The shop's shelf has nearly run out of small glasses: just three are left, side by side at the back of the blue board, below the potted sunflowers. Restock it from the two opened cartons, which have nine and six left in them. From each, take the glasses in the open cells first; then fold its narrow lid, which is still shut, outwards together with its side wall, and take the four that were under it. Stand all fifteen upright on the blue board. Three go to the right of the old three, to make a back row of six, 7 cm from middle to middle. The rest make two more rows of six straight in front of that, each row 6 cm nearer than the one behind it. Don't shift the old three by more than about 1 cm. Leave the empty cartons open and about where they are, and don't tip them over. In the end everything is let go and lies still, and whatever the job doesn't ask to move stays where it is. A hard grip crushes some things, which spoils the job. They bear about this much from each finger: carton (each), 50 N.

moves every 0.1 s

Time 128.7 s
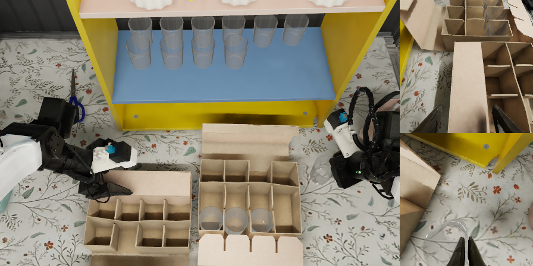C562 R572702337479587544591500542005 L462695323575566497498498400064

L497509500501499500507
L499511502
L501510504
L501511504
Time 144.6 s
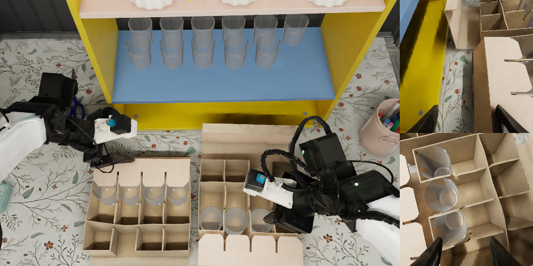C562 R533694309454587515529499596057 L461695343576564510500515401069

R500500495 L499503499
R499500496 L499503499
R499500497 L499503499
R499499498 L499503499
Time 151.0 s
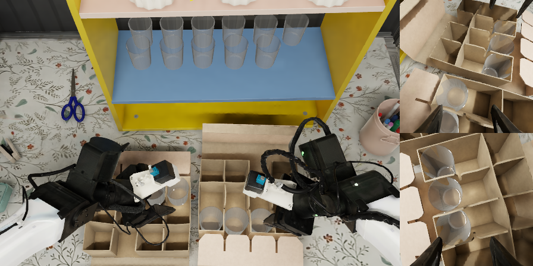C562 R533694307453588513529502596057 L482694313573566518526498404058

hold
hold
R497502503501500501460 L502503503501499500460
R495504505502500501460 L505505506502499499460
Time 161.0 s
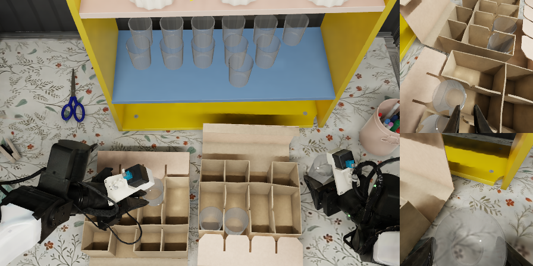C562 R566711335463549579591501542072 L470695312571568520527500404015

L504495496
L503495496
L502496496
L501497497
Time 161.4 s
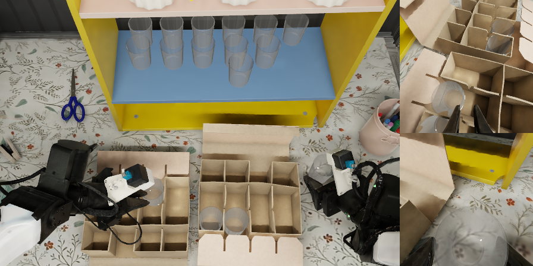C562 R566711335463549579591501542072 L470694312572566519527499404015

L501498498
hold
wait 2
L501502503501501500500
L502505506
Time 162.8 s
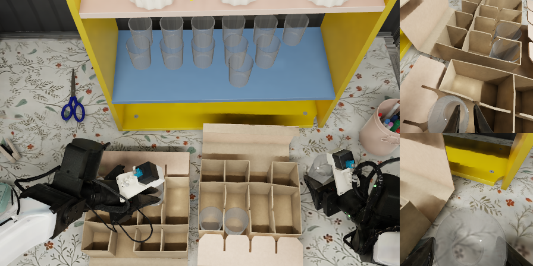C562 R566711335463548579591501542072 L475698315575564518525498403015

L500510503499499503500
L499509502499499503500
L499509501499499503500
L499508501500499503500
L499508501500499503500
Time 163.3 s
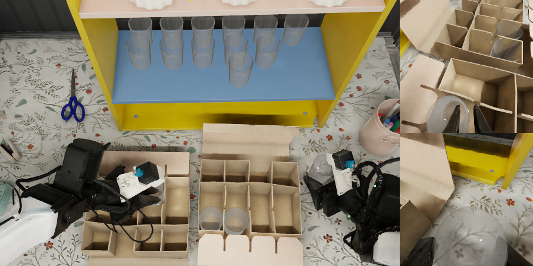C562 R566711335463549579591501542072 L475699315575564518525498403015

L499507502500499503500
L499507502500499503500
L499506502
L499504502
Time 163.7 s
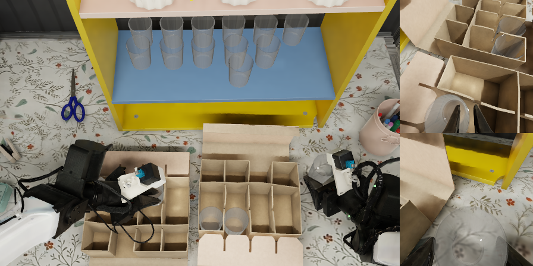C562 R566711335463549579591501542072 L475701315573565518526498403015

L500502502
hold
hold
hold
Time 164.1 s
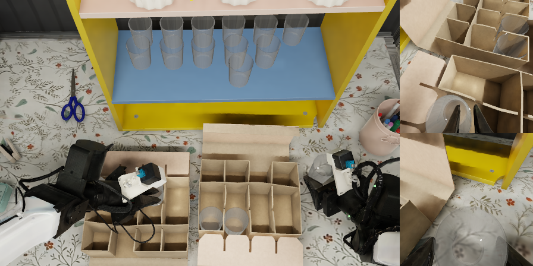C562 R566711335463549579591501542072 L475701315573566519526499404015

hold
R500500500500500500494 L500499499500500500494
R500500500500500500494 L500499499500500500494
R500500500500500500487 L500499499499500500493
R500500500500500500487 L499500499499500500494
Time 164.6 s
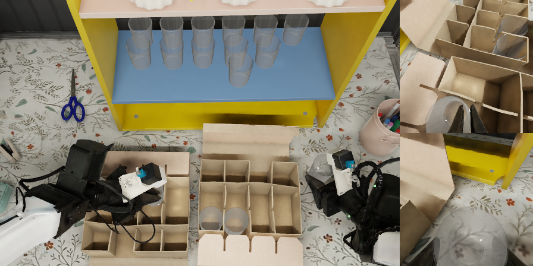C562 R566711335463549579591501542059 L476701315573566519526499403007

R500500500500500500487 L499500499499500500495
R500500500500500500487 L499500499499500500495
R500500500500500500487 L499496498499500500495
R500500500500500500492 L499491498498500501504
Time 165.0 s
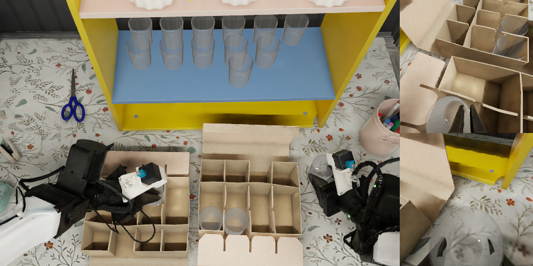C562 R566711335463549579591501542046 L475701315573566519526499403006

R500500500500500500494 L498481497
R500500500500500500494 L499472497
R499496495495501501504 L500461498
R499492490491501502500 L501454501
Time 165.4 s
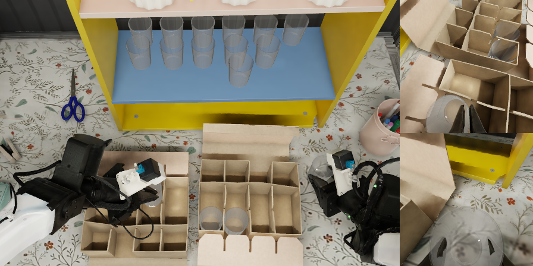C562 R566710334463550578591502542046 L475694314571568517526496404005

R502474488487508502500 L501446501
R507460490485514501500 L501442499
R508442496488518500500 L503439506498491500500
R509436498490519499500 L505438513495481501500
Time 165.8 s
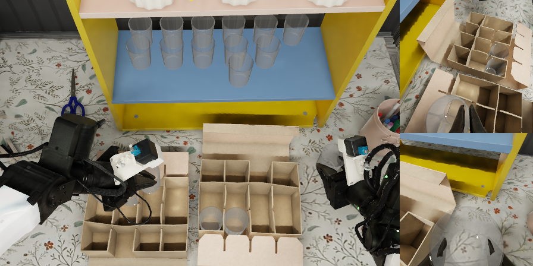C562 R566690334470551581594503533046 L476677317571568520530497405005

R509436505492523498500 L513440533498466499500
R510433513494527497500 L518442551502454497500
R501439539501535498500 L521452557504450497500
R494443563509542499500 L522459561506449496500
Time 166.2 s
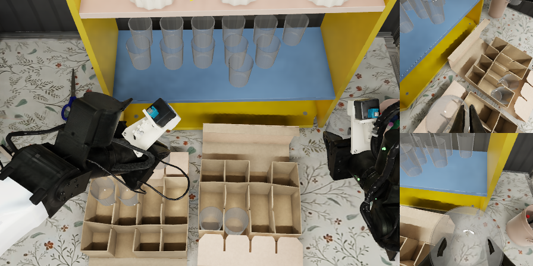C562 R562667341487551585599501514046 L484662327558570542561497421005

R483470576507533500500 L521468561507449496500
R480485580507524500500 L520471559508450496500
R488488575508513500500 L521476557509451496500
R490485573510505501500 L519481554509451497500
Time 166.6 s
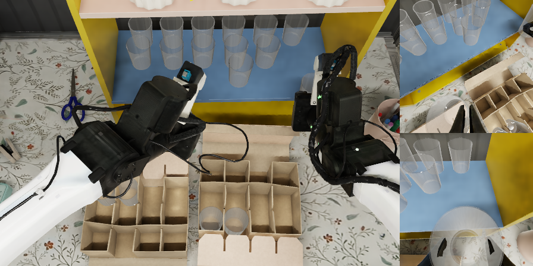C562 R554669363502555584600499498046 L495658342534569564588500453005

R492486570509502501500 L516491553508454499500
R494489569508501501500 L513498553506456501500
R498494563508501500500 L510501555505472500500
R501497557508501500500 L509502555505487498504
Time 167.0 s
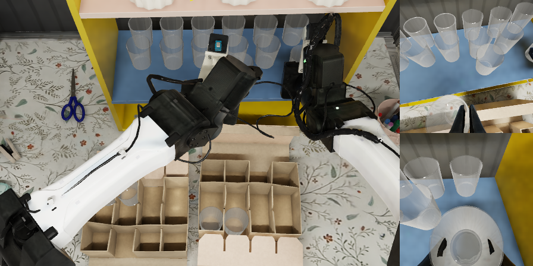C562 R552672382502554584600500497046 L506661358511567573599501483005

R502500546507501499500 L501503546504495499500
R502500539507501499500 L497500545505498499500
R502500527507501499500 L497500538504499499500
R502500518506501499500 L501501531503501500500
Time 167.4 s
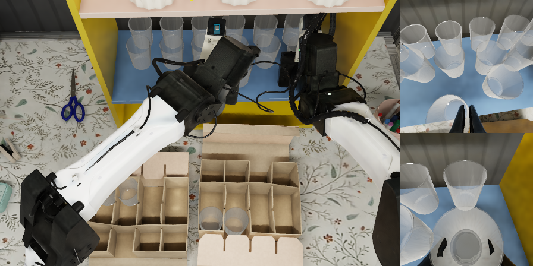C562 R552675390503553585600501496046 L505664370508566574599501488005

R503500513505501499500 L504500522504501499500
R503500511504501499500 L503500515504500499500
R503500510504501499500 L502498509504500499500
R503500510504501499500 L502498509504500499500
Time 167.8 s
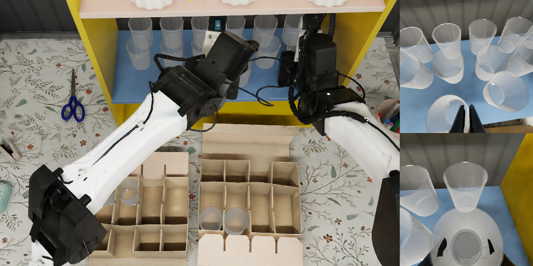C562 R552675391503552585600501496046 L505665373509566574599501488005

R504500510504501499500 L502498509504500499500
R504500509504501499500 L502498509504500499500
R503500508503501498500 L502498509504500499500
R502500505 L502498509503500499500
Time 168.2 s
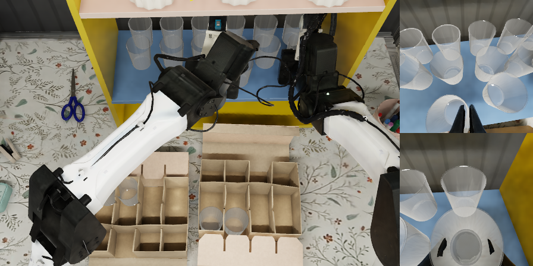C562 R552675393503549587600501496046 L506665373509565575599500488005

R501500502 L501499508
L500499506
L499498504
L499498502
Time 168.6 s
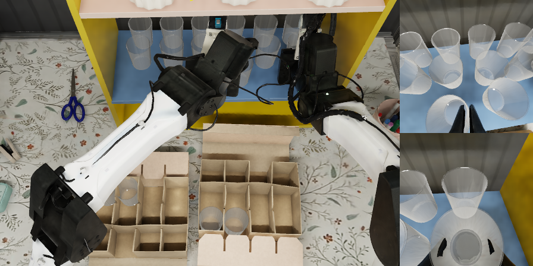C562 R552675393503549587600500497046 L506665375510564576599500488005

hold
hold
hold
hold
hold
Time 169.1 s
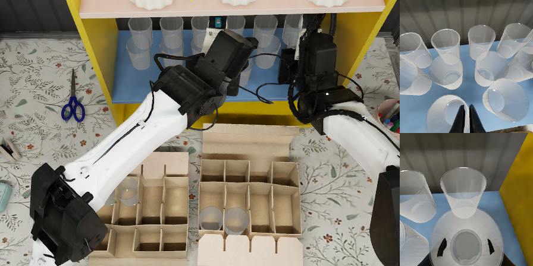C562 R552675393504549587600500496046 L506665375510564576599500488005

hold
hold
R500500500499500500514 L500499499500500500514
R499500500499500500511 L500499499500500500510
R499500500499500500507 L500500499500500500506
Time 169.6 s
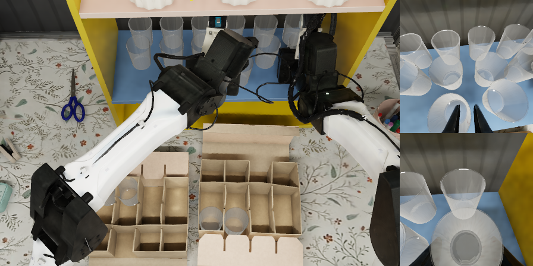C562 R552674393504548587600500496057 L506665375510564576599500488015

hold
R499503499
R499502499
R499500489 L498497497499500502500
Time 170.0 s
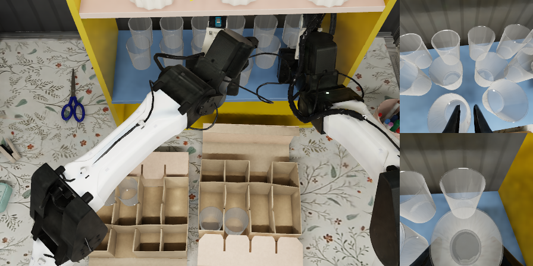C562 R553675393504549587600499496057 L506665375510564576599500488015

R498498478 L496492494498500503500
R500496456 L497487483500499500500
R502487438 L498485473503498498500
R500474424505499502500 L496489454
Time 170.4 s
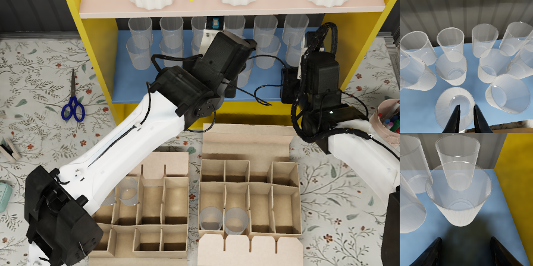C562 R554678379505553584600497496057 L504664371507565576599502489015

R500472417506498503500 L500480438502500498500
R488485414501483503500 L499478433505519495500
R476499414496468502500 L495480435509537492500
R467510422493457501500 L475495435507548493500
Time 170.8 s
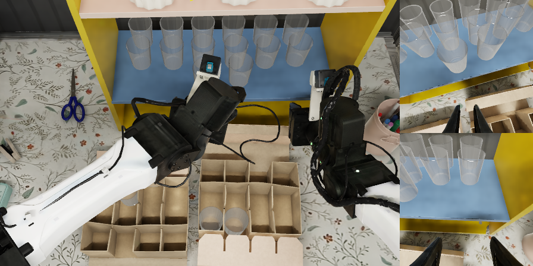C562 R551672353491551585599499511057 L499665347521567572595503470015

R463517428492452500500 L468498440507552493500
R465520431492451499500 L464506439505554494500
R466520430492451498500 L465516432503556496500
R467518428493452498500 L464521425503557496500
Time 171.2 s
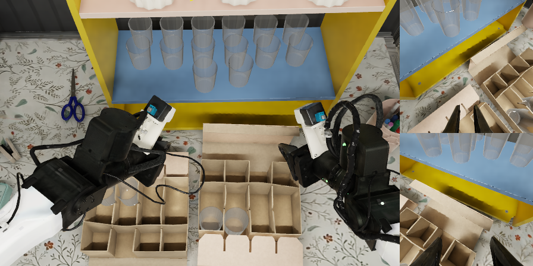C562 R543675335458557570586500551057 L478671330550567556574500433015

R469517427494452498500 L463523420502558496500
R472518426494453498500 L461522416503559495500
R474518426494453498500 L460523412503559494500
R473519427495454497500 L472532444503544496500
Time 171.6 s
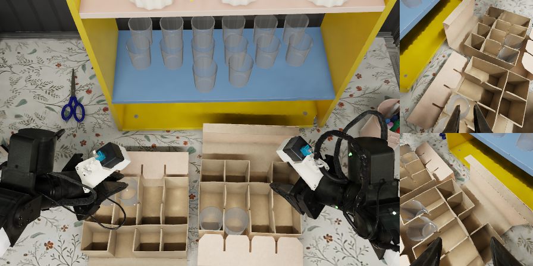C562 R536680318437563545558500582057 L459679314568567531540502408015

R474518429497455497500 L485540476504528498500
R471519459501469499500 L500541493500515497500
R468523487504482502500 L506536499496505496500
R473530495500491503500 L509517500498502495500
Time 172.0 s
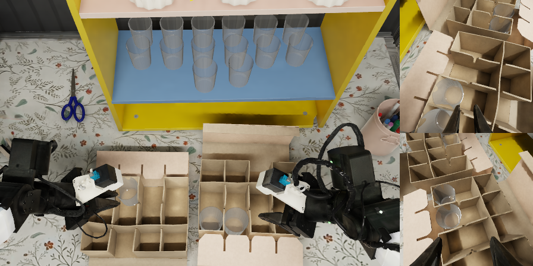C562 R529685308430566526533498594057 L455692311570569519527499404015

R480534494497495502500 L508504500500502494500
R489520495498498502500 L507498498500502495500
R493509497 L506498495499502495500
R496502497 L507498493498502495500
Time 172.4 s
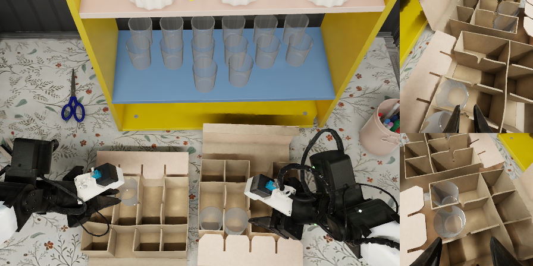C562 R525693308429567522529500596057 L456694313570569521527502404015

R497502495 L506498493498501495500
R498503493 L506499493498501495500
R498504492498499502500 L504499494498501496500
R498503492498499502500 L503498496499501497500
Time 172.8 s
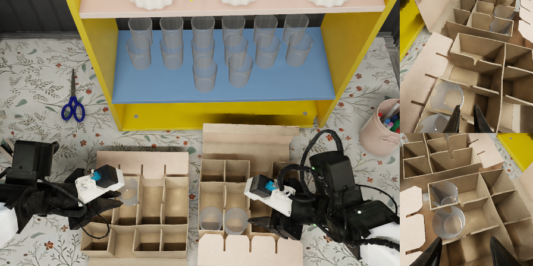C562 R525694308429567522530500596057 L457694311572566519526499403015

R498500494 L502498498
R498497497
R498495499
R498497499
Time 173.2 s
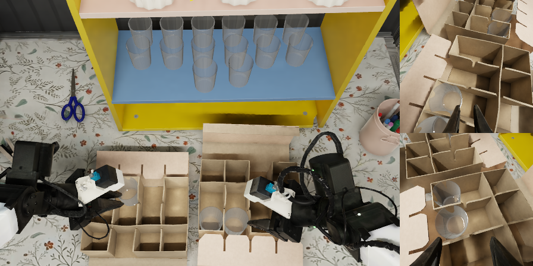C562 R524694307428566521529501596057 L457694311573565518526498403015

R499498499
hold
hold
hold
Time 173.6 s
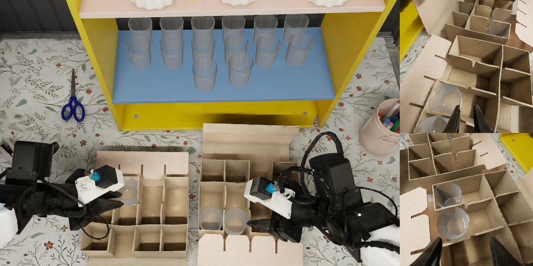C562 R524693307427565521529501596057 L457694311573565518526498403015

hold
hold
R495502504501502500460 L500503505
R490503508502503500460 L501505509502499501500
R485507510502503500475 L504509512
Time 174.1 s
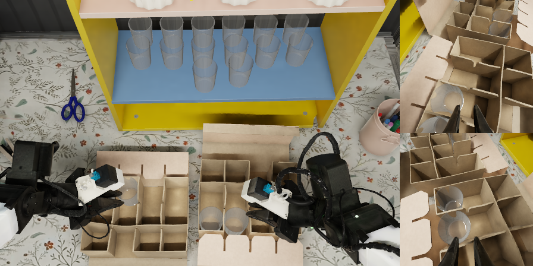C562 R522693307426564521528501596018 L457694312573565519526499403015

R485511513502503499500 L508512514501498501500
R487515512501503498500 L510515513
R489515511501503498500 L509515512
R492514510501503498500 L506513511
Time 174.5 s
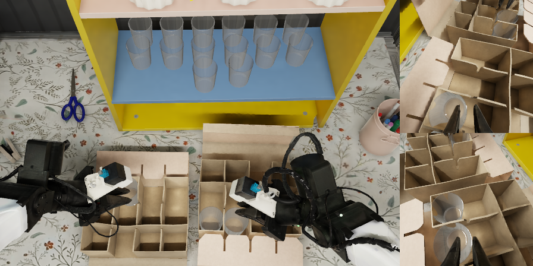C562 R517696308426564520527501596014 L461697314574564519526499403015

R494513509500503498500 L504513509500499502500
R498512506500502498500 L502512506
R500511503500502497500 L500511503
R502510502500502497500 L500509501499500502500
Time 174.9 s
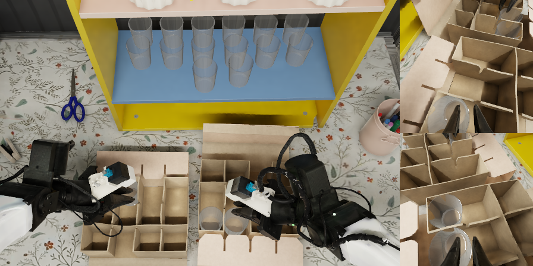C562 R515698309425564520527502596014 L462699315574564519526499403015

R502510502500502497500 L499508501
R502509503500502497500 L499507502
R502508503500502497500 L499506502
R502508503500502497500 L499506502
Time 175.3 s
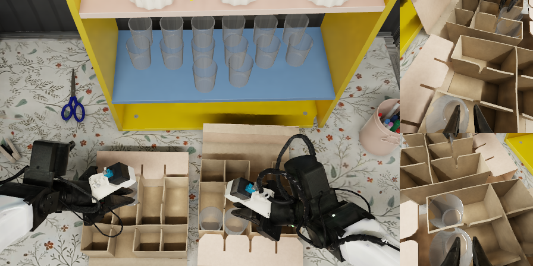C562 R515698308426564520527501596014 L462700315574564519526498403015

R502508503500502497500 L499506502
R503507503500502497500 L499505502
R502506503499502498500 L499502502
R502504502
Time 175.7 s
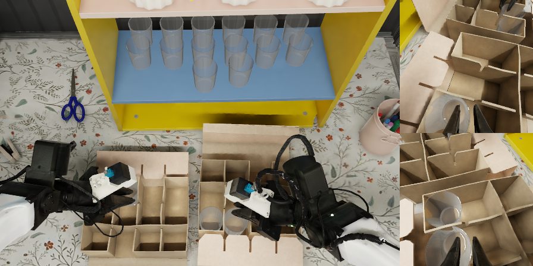C562 R516700309427565521529501596014 L462701315574565518526497404015

R501502502
hold
hold
hold
R500499500500500500494 L500500500500500501494
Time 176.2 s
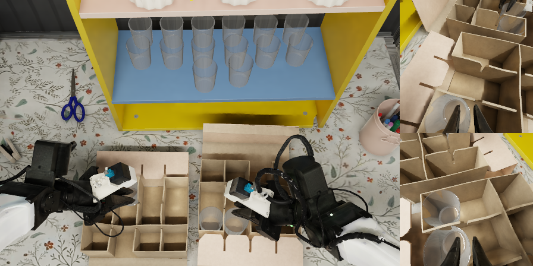C562 R516701309427565521529501596013 L462701315573565519526498403013

R500499501500500500494 L500500500500500501494
R500499501500500500493 L500500500500500501493
R500499501500500500495 L500500500499499500494
R500500500500500500495 L499500499499499500495
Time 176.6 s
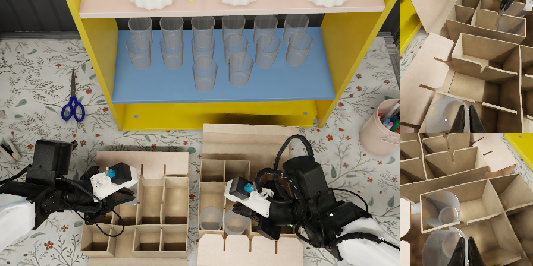C562 R516700309427565521529501596005 L462701315573565519525499403005

R500500500500500500495
R500495500500500500495 L499497499
R501491500500500499504 L499492498
R501480499 L499482498498499501504
R501469499499499499500 L499473497
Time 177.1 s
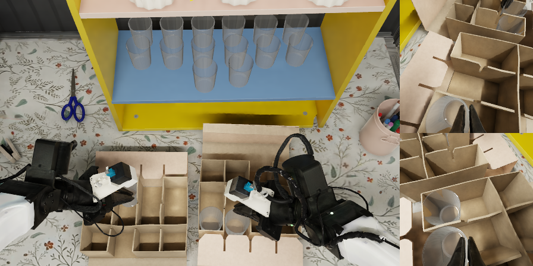C562 R516699309429567520530503595005 L461699315572567518526497404004

R500457500 L500461499
R500451500 L502455499
R501447496 L502449497
R502443493 L503445495
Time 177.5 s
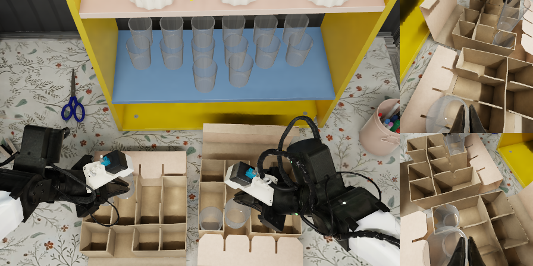C562 R515685311428566521530502596005 L461687316571568519527499404004

R512442502496510499500 L504441501496492498500
R523443510494522498500 L506438506493483498500
R535451526496535499500 L511440526496468496500
R542457540499543500500 L515442545500455494500
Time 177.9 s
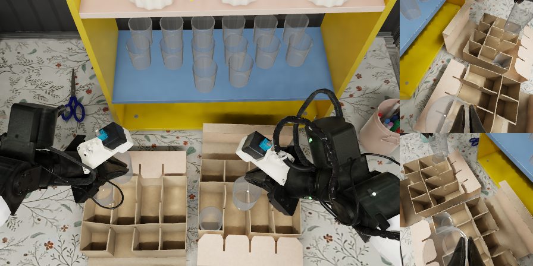C562 R521667317434567535548502587005 L464669320567569529542497409004

R545464545501546501500 L516451552502450495500
R546465548502547501500 L515454556505449495500
R546467548504547502500 L513460556508449495500
R547469549506547502500 L513467555508450495500
